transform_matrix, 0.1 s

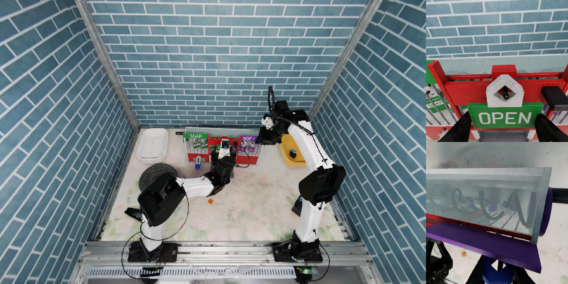R 428 -177 235, 27 34 -90, 6 -94 -33, 27. L 415 -1 199, 99 -5 -14, -6 -100 -2, 71. Camera -126 60 893, 64 -1 -77, 0 -100 1
right matrix: 0.961 0.057 0.271 0.428 -0.039 -0.941 0.337 -0.177 0.274 -0.334 -0.902 0.235; gripper: 0.027
left matrix: 0.134 -0.055 0.989 0.415 -0.026 -0.998 -0.052 -0.001 0.991 -0.019 -0.135 0.199; gripper: 0.071

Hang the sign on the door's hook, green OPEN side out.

right matrix: 0.961 0.057 0.270 0.428 -0.039 -0.941 0.337 -0.177 0.273 -0.334 -0.902 0.235; gripper: 0.000
left matrix: 0.131 -0.063 0.989 0.421 -0.018 -0.998 -0.061 -0.003 0.991 -0.010 -0.132 0.194; gripper: 0.031
